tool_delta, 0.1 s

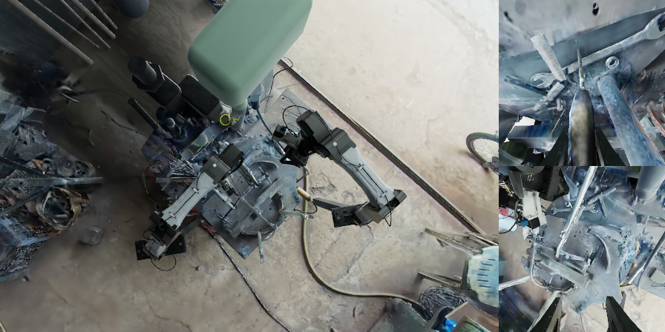R 118 1018 88, -59 78 -20, 35 47 81, 46. L -144 1147 55, -21 97 12, -82 -11 -56, 25. Camera 2073, -1 100 5, 100 1 0

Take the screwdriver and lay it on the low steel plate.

R500500500500500500501 L505500475504500499475
